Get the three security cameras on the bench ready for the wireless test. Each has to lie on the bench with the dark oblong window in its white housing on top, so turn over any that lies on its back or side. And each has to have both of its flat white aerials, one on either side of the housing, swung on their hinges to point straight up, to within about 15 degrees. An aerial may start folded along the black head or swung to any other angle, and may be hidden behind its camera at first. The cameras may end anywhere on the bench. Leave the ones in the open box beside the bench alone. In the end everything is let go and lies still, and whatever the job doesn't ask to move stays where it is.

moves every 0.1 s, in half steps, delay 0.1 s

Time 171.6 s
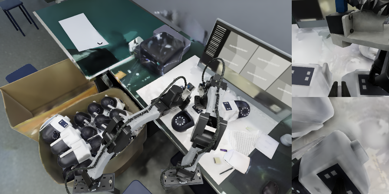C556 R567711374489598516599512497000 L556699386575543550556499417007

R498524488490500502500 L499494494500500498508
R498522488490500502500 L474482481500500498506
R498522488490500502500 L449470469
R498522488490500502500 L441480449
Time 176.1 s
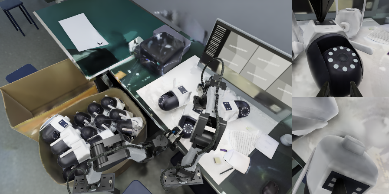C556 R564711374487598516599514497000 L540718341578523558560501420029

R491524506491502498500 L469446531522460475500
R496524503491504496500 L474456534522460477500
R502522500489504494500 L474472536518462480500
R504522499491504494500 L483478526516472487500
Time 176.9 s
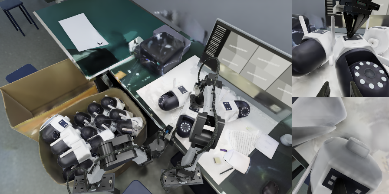C556 R561711376486598516599515497000 L532713350558504581581500442029

R505522497491500496500 L502478512509490494500
R505522497491500496500 L502480512509492494500
R505522497491500496500 L503480514509492494500
R505522497491500496500 L504480518509490494500
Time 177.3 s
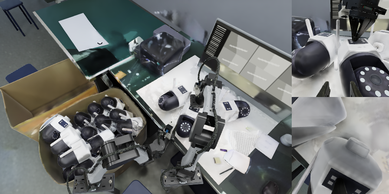C556 R561711376486598516599515497000 L532713352555501584584499445029

R505522497491500496500 L503480516507492496500
R505522497491500496500 L502482510505494497500
R505522497491500496500 L503482505506496499500
R505522497491500496500 L505484503
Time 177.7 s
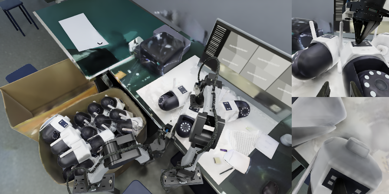C556 R561711376486598516599515497000 L532712354552498586586499448029

R505522497491500496500 L507486503
R505522497491500496500 L509486502
R505522497491500496500 L507488503
R505522497491500496500 L504494499
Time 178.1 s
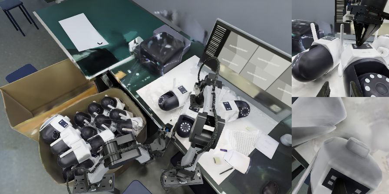C556 R561711376486598516599515497000 L532711354551496586586499449029

R505522497491500496500
R505522497491500496500
R505522497491500496500
R505522497491500496500
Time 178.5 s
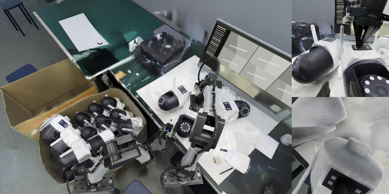C556 R561711376486598516599515497000 L532710354550496586586500450029

R505522497491500496500
R505522497491500496500
R505522497491500496500 L508500511500502498492
R505522497491500496500 L512500518500502498492
R505522497491500496500 L512500518500500500495
R505522497491500496500 L510504520
R505522497491500496500 L510508518
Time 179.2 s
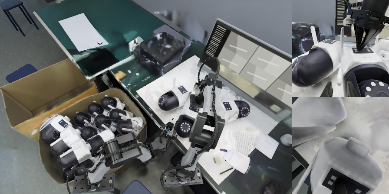C556 R561711376486598516599515497000 L533709356549494587587499450022

R505522497491500496500 L512510518
R505522497491500496500 L511512516497504505500
R505522497491500496500 L511512516497504505500
R505522497491500496500 L513512516497504505500
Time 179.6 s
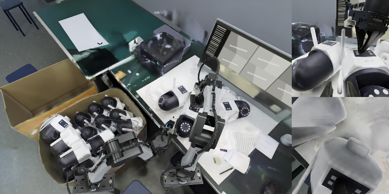C556 R561711376486598516599514497000 L535709359549494587587498451022

R505522497491500496500 L511512512497504505500
R505522497491500496500 L507512507497504505500
R505522497491500496500 L505512503497504505500
R505522497491500496500 L503510504
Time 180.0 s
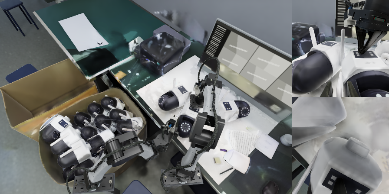C556 R561711376486598516599514497000 L536709360549494587587499451022

R505522497491500496500 L503510504
R505522497491500496500 L503510504
R505522497491500496500 L502508502
R505522497491500496500 L502506500
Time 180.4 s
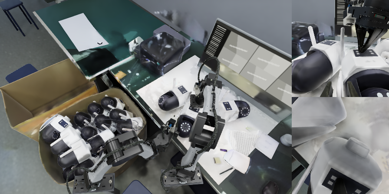C556 R561711376486598516599514497000 L536710361550495587587500450022

R505522497491500496500
R505522497491500496500
R505522497491500496500
R505522497491500496500
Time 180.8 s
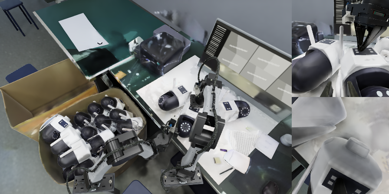C556 R561711376486598516599514497000 L536710361551496586586500449022

R505522497491500496500
R505522497491500496500
R505522497491500496500 L498500502500500498485
R505522497491500496500 L496500503500500498485
R505522497491500496500 L499490506500500498493
R506522499491500498500 L504484511
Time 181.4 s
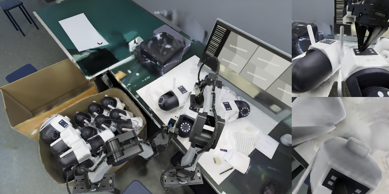C556 R561711376487598515599514497000 L536710361550496586586500450006

R506522499491500498500 L510472520
R506522499491500498500 L514460530
R506522499493500497500 L518454539
R506522499493500497500 L521454543
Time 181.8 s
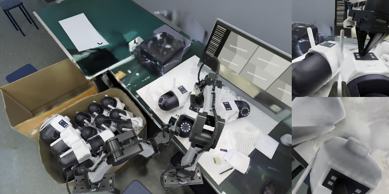C556 R561711376487598515599514497000 L537708362550495586587498450007

R506522499493500497500 L521460543497502507500
R505522497493500497500 L521466543495502507500
R506522499493500497500 L514478530495502507500
R506522499493500497500 L507488517497500505500
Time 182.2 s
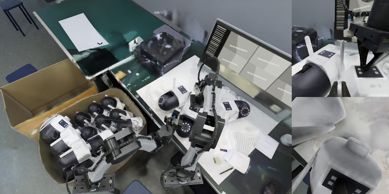C556 R561711376487598515599514497000 L541702369550495586586498450006

R506522499493500497500 L499494506
R506522499493500497500 L498496502
R506522499493500497500 L498496502
R506522499493500497500 L498496502
R506522499493500497500 L498496502
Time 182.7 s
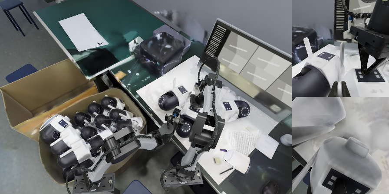C556 R561711376487598515599514497000 L542701370550495586586498450006

R505522497493500497500 L498496502
R506522499493500497500 L496498501
R506522499493500497500
R506522499493500497500 L496498501
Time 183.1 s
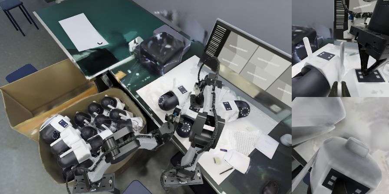C556 R561711376487598515599514497000 L542701371550497586586499449006

R505522497493500497500 L496498501
R506522499493500497500 L496498499
R506500499493500497500 L496498501500500502493
R506480499493500497500 L496498501500500502493
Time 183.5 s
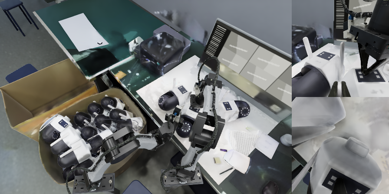C556 R561711376487598515599514497000 L542701371551497586586499449006

R511464494493500495500 L498498498500500502494
R518450488497500495500
R533442479501500494500 L501496504496506503494
R546440473506500491500 L506494511493512505494
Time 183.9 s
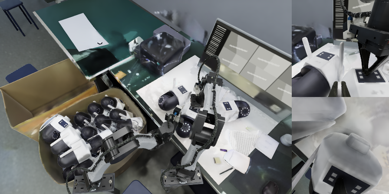C556 R561710374485599509599515496000 L542701371551498586586499448006

R555450467508500490500 L512494520487522509494
R556456464510498490500 L520494527484530511494
R547456472512496489500 L527494531483534516494
R538458476514494487500 L533494532481536516494
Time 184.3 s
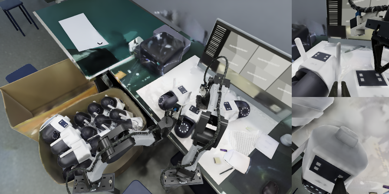C556 R568708369485599507598516493000 L543700373560505580580499440006

R525462485512492487500 L536494527481536518494
R517464493512494489500 L537492523482538520494
R514464499512494489500 L541492520482538522494
R514464499512496489500 L542492518482538524494
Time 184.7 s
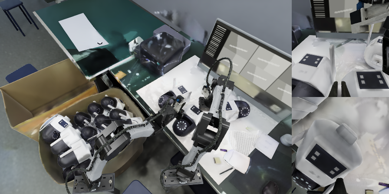C556 R570707367485599507599515494000 L548699378572519567568499427006

R514464499512498489500 L544496514484534524494
R514464499512498489500 L544500514485528519494
R512466500510498490500 L543506510489524516494
R509476502509498492500 L536508505492518510494
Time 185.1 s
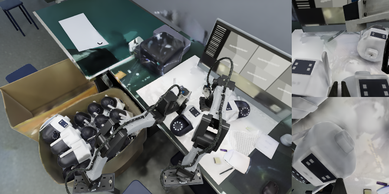C556 R571705366487599510599513495000 L552697381577534553557499418006

R507488505505498495500 L531508504494512509494
R505494505 L532510506494508509494
R503496505 L534512507492506512494
R503498505 L536512507492506512494
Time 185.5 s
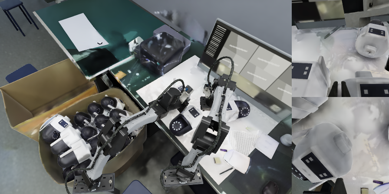C556 R571703366490599512599511497000 L554697382577542548554499416006

R501500504 L534512505492506512494
L529512502495504507494
L524510499
L522510498
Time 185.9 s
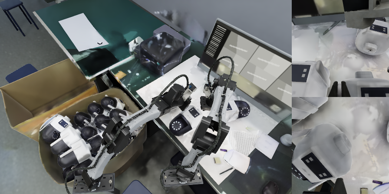C556 R572702366490599512599511497000 L556697383574549546553499415006

L520510500
L520510500
L520510500
L518510500
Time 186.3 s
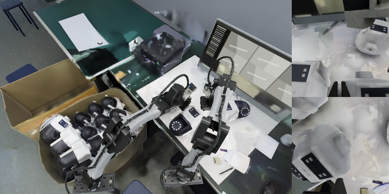C556 R572702367490599512599511497000 L556698383574550545553499415006

L515508503
L511506502
L508504498
L504502497
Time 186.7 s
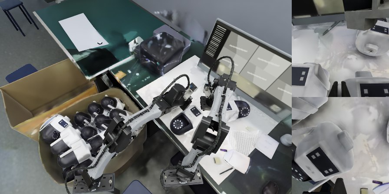C556 R572702367490599512599511497000 L558698384575549546552499415006

hold
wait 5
L504504499
L506506501
L506508501
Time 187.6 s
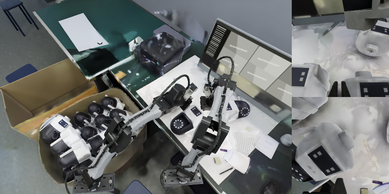C556 R572702367490599512599510497000 L558699384575548546553499415006

L507508503
L504506501
L502504500
hold
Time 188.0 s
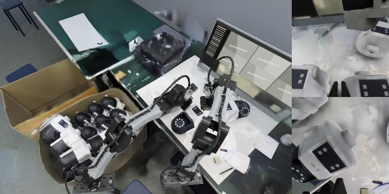C556 R572702367490599512599510497000 L559699385575547546553500415006

hold
L502502500498502500524
L502502500498502500524
L500502498498502500518
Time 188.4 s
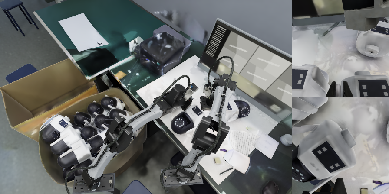C556 R572702367490599512599510497000 L559700385575548546552500415020

L498492500
L498482502
L499482504
L497482505
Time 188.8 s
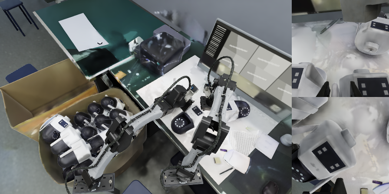C556 R572702367490599512599510497000 L559701384575550544552499414029

L496486503
L492474500
L489462494
R499502504 L472448483505498493500
R495502507498500502500 L458430474509500486500
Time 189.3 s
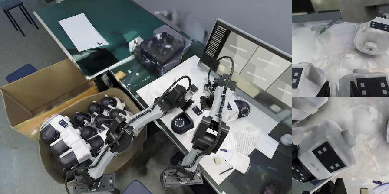C556 R572702367490599512599510497000 L559702383575550544551499414029

R491506514 L451440457513500483500
R487510519 L460450451516500480500
R482518524499502504500 L464472444518498480500
R484524524497502505500 L464490440518498480500
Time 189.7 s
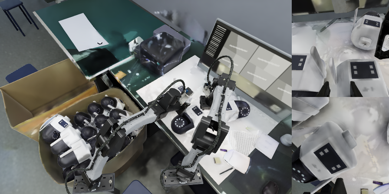C556 R571702368490599512599510497000 L551699376576547544551499414029

R486524523497502507500 L467490439518496480500
R489526518497502507500 L467478439520496476500
R489526516 L466466442521494473500
R491526514 L464462444521494471500
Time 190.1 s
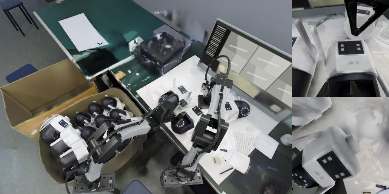C556 R569704370489599512599512496000 L545706364578543545549500413029

R489530508 L468466441519492472500
R491536504495500505500 L469472437519492472500
R493534504495500505500 L471478438515492475500
R495534503 L480488439515492475500
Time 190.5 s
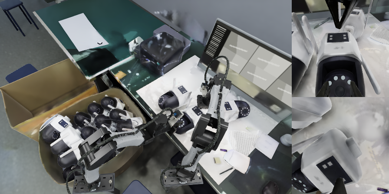C556 R569706371489599513599512496000 L540708353581535547549502413029

R493536504 L487490445515492473500
R492536502 L491494453513492473500
R495532503 L500498467509490476500
R495528503 L507504484508490480500
